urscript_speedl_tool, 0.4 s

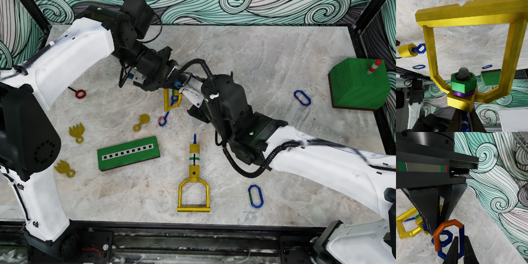R -8 502 367, -37 38 85, 61 -59 53, 6. L -49 534 375, 70 71 -12, 26 -10 96, 8. Camera 698, -2 91 42, 100 2 0

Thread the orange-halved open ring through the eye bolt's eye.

speedl(in_tool([-0.006, 0.002, -0.001, 0.00, -0.04, -0.01]), a=5) # right
rq_move(255) # right
speedl(in_tool([0.000, 0.005, -0.001, 0.00, 0.00, 0.00]), a=5) # left
rq_move(255) # left
